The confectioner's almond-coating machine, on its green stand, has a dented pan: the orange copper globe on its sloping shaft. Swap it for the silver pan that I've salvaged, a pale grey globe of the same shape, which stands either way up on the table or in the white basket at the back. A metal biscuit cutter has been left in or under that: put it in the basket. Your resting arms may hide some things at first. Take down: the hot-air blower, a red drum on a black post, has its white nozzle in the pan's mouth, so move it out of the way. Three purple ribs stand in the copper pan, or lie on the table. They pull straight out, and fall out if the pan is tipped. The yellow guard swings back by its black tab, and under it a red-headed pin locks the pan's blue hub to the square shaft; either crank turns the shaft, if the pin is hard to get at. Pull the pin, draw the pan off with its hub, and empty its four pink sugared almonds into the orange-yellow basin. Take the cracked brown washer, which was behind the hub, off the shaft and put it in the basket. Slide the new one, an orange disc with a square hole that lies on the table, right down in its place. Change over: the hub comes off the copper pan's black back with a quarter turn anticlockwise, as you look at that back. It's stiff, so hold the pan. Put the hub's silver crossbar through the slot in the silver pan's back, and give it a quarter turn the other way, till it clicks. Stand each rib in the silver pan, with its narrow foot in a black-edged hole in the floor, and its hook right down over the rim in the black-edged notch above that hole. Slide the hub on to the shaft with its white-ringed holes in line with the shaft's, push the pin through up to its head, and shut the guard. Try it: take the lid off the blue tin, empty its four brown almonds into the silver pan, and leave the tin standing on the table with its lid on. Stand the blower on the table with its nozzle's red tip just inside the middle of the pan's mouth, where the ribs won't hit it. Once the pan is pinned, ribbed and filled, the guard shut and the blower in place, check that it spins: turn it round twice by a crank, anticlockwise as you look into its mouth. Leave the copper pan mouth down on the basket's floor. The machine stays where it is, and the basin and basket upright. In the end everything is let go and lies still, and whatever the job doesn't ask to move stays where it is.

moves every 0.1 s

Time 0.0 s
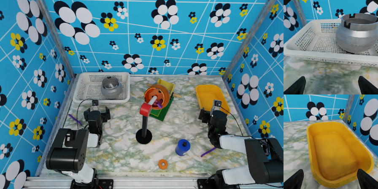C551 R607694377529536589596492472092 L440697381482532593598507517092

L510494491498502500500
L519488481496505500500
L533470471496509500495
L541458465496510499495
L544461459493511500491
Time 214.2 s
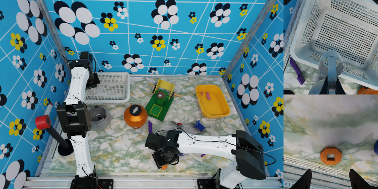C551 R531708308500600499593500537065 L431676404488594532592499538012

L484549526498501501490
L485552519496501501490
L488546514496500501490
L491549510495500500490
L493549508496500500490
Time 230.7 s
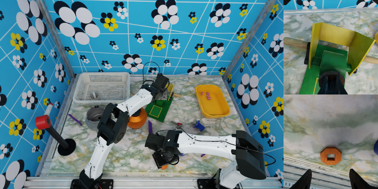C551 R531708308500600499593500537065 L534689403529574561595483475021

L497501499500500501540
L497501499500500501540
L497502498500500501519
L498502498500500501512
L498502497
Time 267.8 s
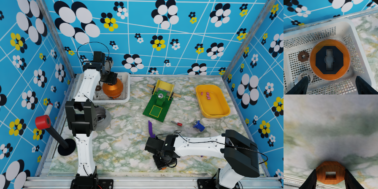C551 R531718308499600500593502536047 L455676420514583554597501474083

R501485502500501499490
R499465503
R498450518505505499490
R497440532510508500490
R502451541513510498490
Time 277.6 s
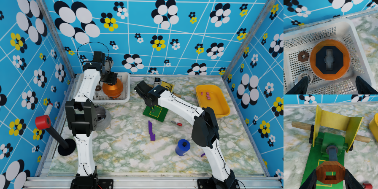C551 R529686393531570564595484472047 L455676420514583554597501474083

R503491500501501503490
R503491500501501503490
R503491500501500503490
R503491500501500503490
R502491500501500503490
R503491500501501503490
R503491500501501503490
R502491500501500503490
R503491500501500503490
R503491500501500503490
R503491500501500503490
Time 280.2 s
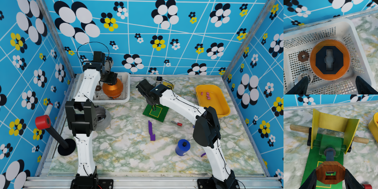C551 R530685394530570564595486471047 L455676420514583554597501474083

R496496497
R496496497
R496496497
R496496497
R496496497
R496496497
R498496498
R499497498
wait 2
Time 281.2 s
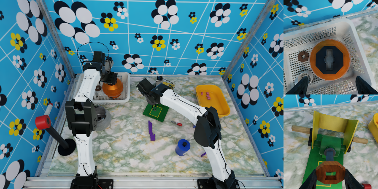C551 R530683394529571565595487471047 L455676420514583554597501474083

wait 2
R498501500
R497501500
R497503501499500500490
R497506502
R498509503499499499490
R499512503
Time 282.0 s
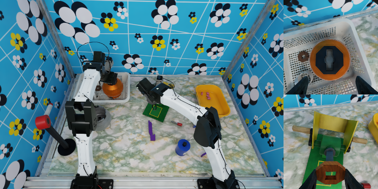C551 R530683394529571564595487471047 L455676420514583554597501474083

R499513504
R499514505
R500515506
R500517507
R501520507
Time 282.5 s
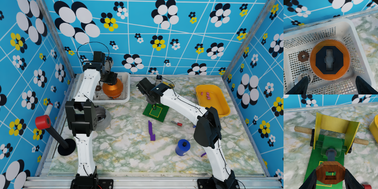C551 R530682395528570565595488473047 L455676420514583554597501474083

R501520506
R502522507
R502522508
R503524509
R503524508
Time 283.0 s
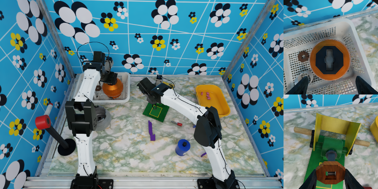C551 R530683396527570566596488473047 L455676420514583554597501474083

R503526509
R504528511
R505530513
R505530513
R506532515
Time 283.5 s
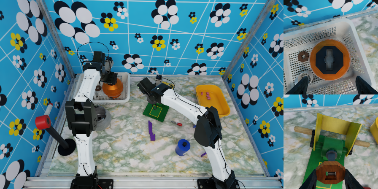C551 R530683396527570566596487475047 L455676420514583554597501474083

R506534517498503500490
R507536519499503500490
R507536519499503500490
R508538521499503500490
R509540522499504501490
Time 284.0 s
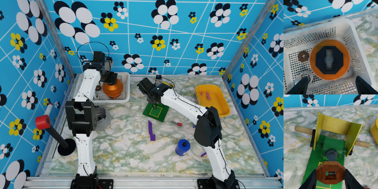C551 R530683396527570566596486476047 L455676420514583554597501474083

R509541523499504501490
R510543524499504501490
R500500500500500500490
R500500500
R501502501
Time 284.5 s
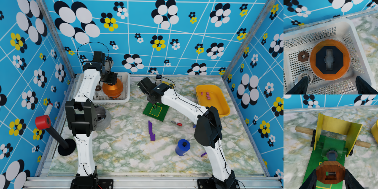C551 R530683397526570566596487476047 L455676420514583554597501474083

R501502502
R500501502
R500500501
R499500500
hold
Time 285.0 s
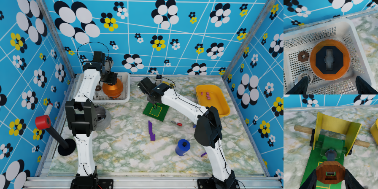C551 R530683396527570566596486476047 L455676420514583554597501474083

hold
R500500502
R500500502
R500500502
R500500502
R500500502
R499500502
R499500502
R499500502
hold
hold
R499500502
R499500502
R499500501
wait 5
R496495495
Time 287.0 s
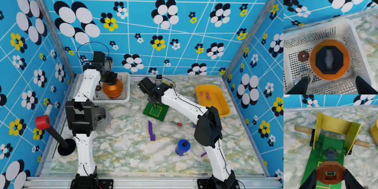C551 R530683396527570566596486476047 L455676420514583554597501474083

R493489489501502501490
R493489485501504501490
R493493480499504500490
R497500483498503498490
R503503489498503496490
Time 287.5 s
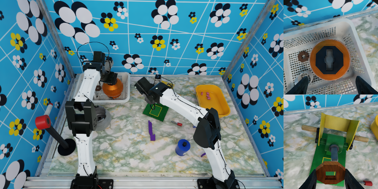C551 R527679392525571566596491473047 L455676420514583554597501474083

R507509497498502496490
R508512501498501496490
R507514502498501496490
R506516502498500496490
R506517504498500496490
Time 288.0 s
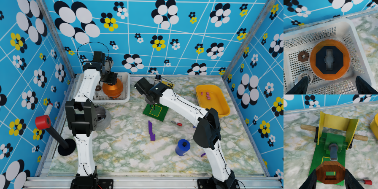C551 R527680392526571565596491472047 L455676420514583554597501474083

R507518505498500496490
R507517506498500496490
R506517504498500496490
R505516502497499496490
R504516500497499495490
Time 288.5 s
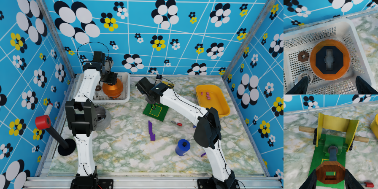C551 R528680394526571566595492471047 L455676420514583554597501474083

R504515500497499495490
R504515499497499496490
R504515499497500496490
R504513499497500496490
R505510498497500496490
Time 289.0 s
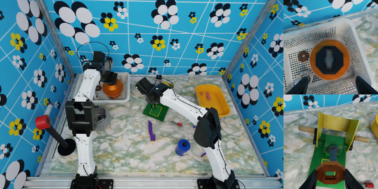C551 R528681394526571566595491472047 L455676420514583554597501474083

R505510498497500496490
R505510498497500496490
R505510498497500496490
R505510498497500496490
R505510498497500496490
R504510498497500496490
R503509499498500497490
R502508499498500497490
R502508500
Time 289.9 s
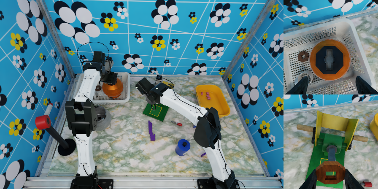C551 R529681393527571565595490472047 L455676420514583554597501474083

R502508500
R501508501
R501508501
R501508501
R501508501
R501508501
R501508501
R501507501
R501505500
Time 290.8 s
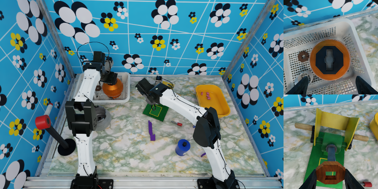C551 R529683393528572564595488472047 L455676420514583554597501474083

R501502500
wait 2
R501499503502500499490
R501497506
R501497508503500499490
R501498509503500500490
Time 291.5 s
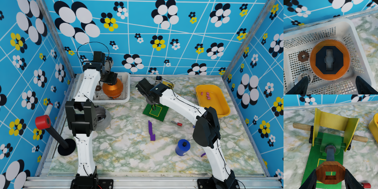C551 R530683394529571564595486472047 L455676420514583554597501474083

R500497509503501500490
R498497508503500501490
R497497506
R497496504
R497495504
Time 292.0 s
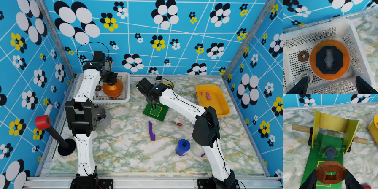C551 R530684395530570565595486472047 L455676420514583554597501474083

R497495503
R498496503
R498498501501501501490
R499500499500501501490
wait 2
R499498499
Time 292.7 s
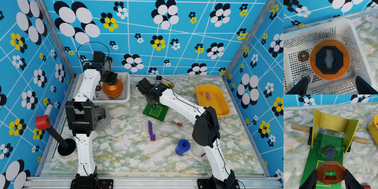C551 R530684395530571564595485472047 L455676420514583554597501474083

R499498500
R498498500
R498498500
R498498500
R498498500
R498498500
R498498500
R498498500
R498498500
R498498500
R498498500
R499498501
hold
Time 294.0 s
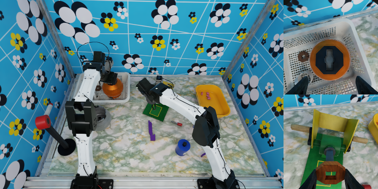C551 R530684395530571564595486471047 L455676420514583554597501474083

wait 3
R497498500500500502490
R495497499501501503490
R496501500
R499506501
R502510502
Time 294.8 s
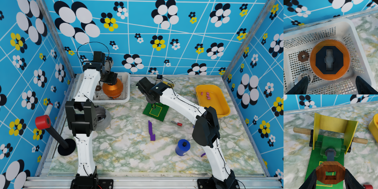C551 R530682396529570565595489469047 L455676420514583554597501474083

R501511502
R501512502
R501511502499499499490
R502511503
R502512503
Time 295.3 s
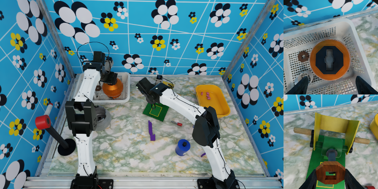C551 R530683396529570566595490469047 L455676420514583554597501474083

R503514505
R504515506
R503515505
R504517506
R505519508
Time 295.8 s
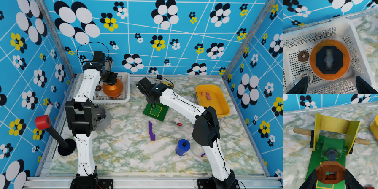C551 R530684397529570566595489470047 L455676420514583554597501474083

R506521510
R506521510
R507523512
R507524514
R506524516
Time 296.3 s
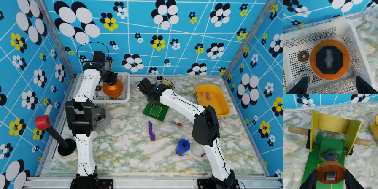C551 R532687399530570565594487470047 L455676420514583554597501474083

R503517512
R501512507
R500510506
R501512507
R500511507
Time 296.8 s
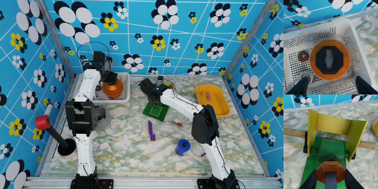C551 R533690401530570565594487469047 L455676420514583554597501474083

R501513508
R501513508
R501512508
R501513508
R501513508
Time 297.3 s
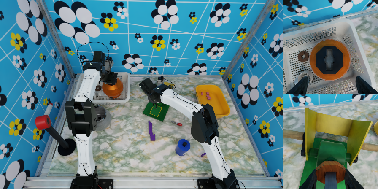C551 R534692403531570565594487469047 L455676420514583554597501474083

R500512507
R500510505
R499506503
R499504502500500502490
R499504502
R499504502
R499504502
R499504502
R499504502
R499504502
R499504502
R499504502
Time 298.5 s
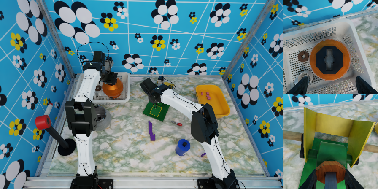C551 R534693404531570565594487469047 L455676420514583554597501474083

R499504502500499501516 L497503486497507503500
R499504502500499501516 L495506471494513505500
R499504502500499501514 L493506451490521509487
L491497436489527511487
R494488488 L490486430490532512479
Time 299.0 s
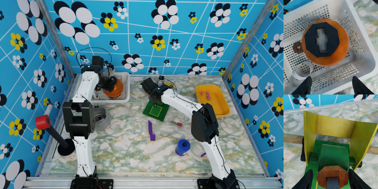C551 R534694405529570565594491468061 L453681407515590541590505456068

R489476478499499499500 L490484428491534512486
R488465470 L490490426489535512480
R484454465 L490497424486536513487
R499450460500492502500 L489499423485536513480
R516448458499486504500 L489498422485536513486
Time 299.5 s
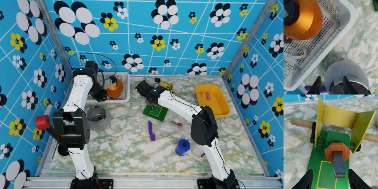C551 R529690394526573563596487474061 L450678382513596523563509423036

R542457460499476507500 L488497422485536514491
R552465471501469512500 L488496423485536514500
R559481478503463513500 L486504425485536514500
R553488483506459514500 L485511426484536514500
R545494481510454514500 L489509446487526510500
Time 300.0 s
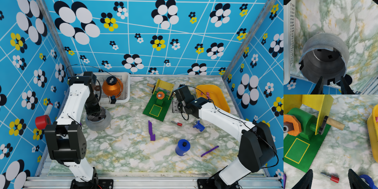C551 R560687378499579561600498505061 L445680358503600504526503404031

R540496478513451514500 L493503467492516506500
R538498474517450513495 L497499484495509503500
R536499471520450513495 L499499486496505501500
R531507465523451513500 L500499487496503501500
R528513460525451513500 L500499487496502500500
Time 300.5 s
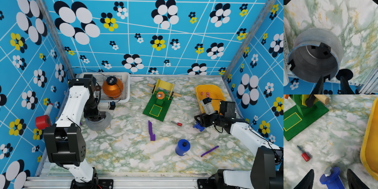C551 R588698366461570559589512545057 L443680355499600502517502401031

R522521458530454512500 L501499487496502500500
R519526460534457512500 L501499487496502500500
R502514471529467510500 L501499486496501500500
R490495484524476507500 L501499487496501500500
R482481494519483504500 L501499487496501500500
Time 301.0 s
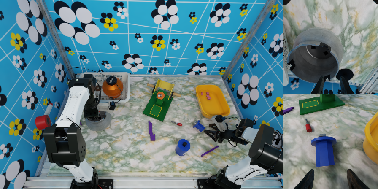C551 R599709355436552556568505573057 L443680355499600502517502401031

R485482496512489504500 L501499487496501500500
R490485498506494504500 L501497488497501500500
R492486500503497505500 L501494490498500499500
R493487500502498505500 L501494491
R493487500502498505500 L501495492
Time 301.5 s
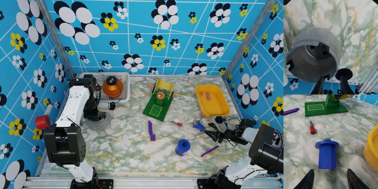C551 R598708355433549556564499577057 L443680354499600501517501401031

R493487500502498505500 L502495493
R493488500502498505500 L502494493
R493488500502498505500 L501494493
R493488500502498505500 L501494493
R493488499501498505500 L501495493
R493488499501498505500 L502495493
R493488499501498505500 L502495493
R493488500502498505500 L501494493
R493488500502498505500 L501494493
R493488500502498504500 L501495493
R493488500501498505500 L502494493
R493488499501498505500 L502494493
R493488499501498505500 L501494493
R493488500501498505500 L501495493
R493488500502498504500 L501494493
R493488500502498504500 L502494493
R493488500502498504500 L502495493
R493488500501498505500 L501495493
R493488499501498505500 L501495493
R494489500501498504500 L501495493
R495489500501498504500 L502495493
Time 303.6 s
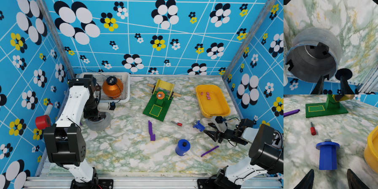C551 R597708355433548556564500577057 L443680354499600501517501401031

R495489500501498503500 L502495493
R495490500501498503500 L502495494
R495490500501498503500 L501496495
R495490500502498503500 L501497495
R495490501502498503500 L501497496
R495490501502498503500 L502497496
R496490501502498503500 L502497496
R496490501502498503500 L501497496
R496490501502498503500 L501497496
R496490501501498503500 L501497496
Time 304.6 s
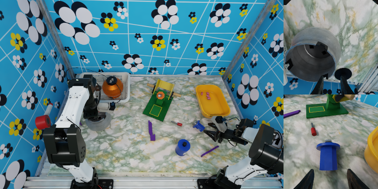C551 R597707355432547556564500577057 L443680353499600501517501401031

R496491501501498503500 L502497496
R496492500 L502497496
R496494499 L501497496
R496495499 L501497497
R496495499 L501497497
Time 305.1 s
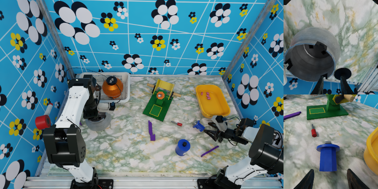C551 R597706355431547556563500578057 L443679353499600500517500401031

R496495499 L502497497
R490500499500498503500 L503505495
R483505499500498504500 L505512493
R481511500499498504500 L505519493
R484515501498499503500 L505522497
R488515506 L505523501
